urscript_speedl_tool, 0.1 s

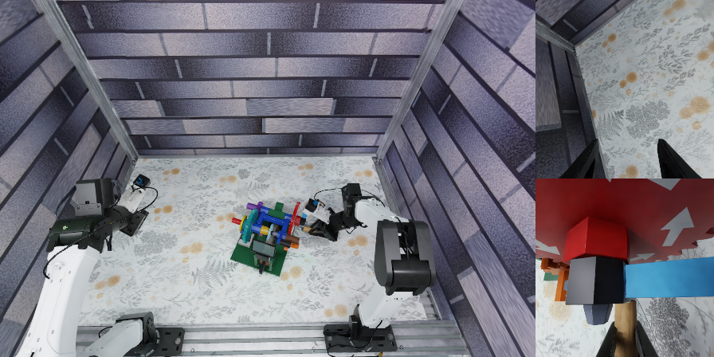R 161 821 433, -66 74 10, 34 18 92, 17. L -377 631 394, -8 74 67, 86 40 -34, 56. Camera 903, 0 78 63, 100 0 0

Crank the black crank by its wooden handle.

speedl(in_tool([0.017, 0.012, -0.024, -0.03, -0.01, -0.02]), a=5) # right
rq_move(255) # right
speedl(in_tool([0.000, 0.000, 0.000, 0.00, 0.00, 0.00]), a=5) # left
rq_move(106) # left
